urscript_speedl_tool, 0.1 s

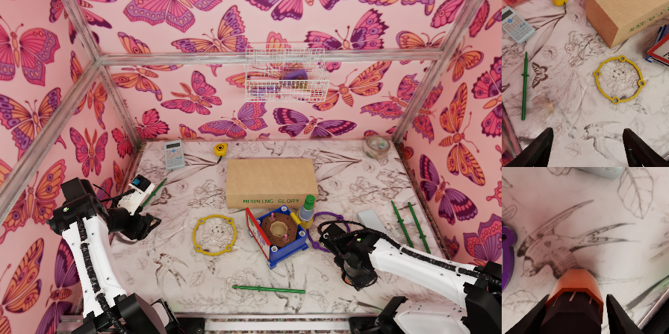R 297 842 275, 24 96 12, 50 -2 -86, 56. L -292 660 374, 34 77 54, 85 0 -53, 68. Camera 880, -1 77 64, 100 1 0

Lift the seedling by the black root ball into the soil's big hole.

speedl(in_tool([0.009, 0.016, -0.024, -0.02, -0.03, -0.01]), a=5) # right
rq_move(79) # right
speedl(in_tool([0.000, 0.000, 0.000, 0.00, 0.00, 0.00]), a=5) # left
rq_move(67) # left
